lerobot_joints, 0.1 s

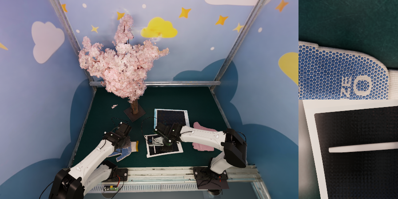R joints 61 93 64 -49 -5 -29, 145 -14 77, 2 20 -98, 100 0 2, 42. L joints -28 57 33 -52 -9 -33, 174 241 68, 31 1 -95, 10 -99 2, 15. Camera -127 86 892, 63 -2 -78, -2 -100 1
{"right_j1.pos": 61.4, "right_j2.pos": 93.3, "right_j3.pos": 63.7, "right_j4.pos": -49.3, "right_j5.pos": -5.0, "right_j6.pos": -29.3, "right_grip.pos": 44, "left_j1.pos": -28.1, "left_j2.pos": 56.6, "left_j3.pos": 33.1, "left_j4.pos": -51.6, "left_j5.pos": -8.6, "left_j6.pos": -32.7, "left_grip.pos": 16}

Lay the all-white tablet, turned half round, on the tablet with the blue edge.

{"right_j1.pos": 67.2, "right_j2.pos": 102.3, "right_j3.pos": 73.4, "right_j4.pos": -56.2, "right_j5.pos": -1.6, "right_j6.pos": -25.3, "right_grip.pos": 44, "left_j1.pos": -14.0, "left_j2.pos": 49.2, "left_j3.pos": 30.1, "left_j4.pos": -48.6, "left_j5.pos": -8.9, "left_j6.pos": -18.6, "left_grip.pos": 17}
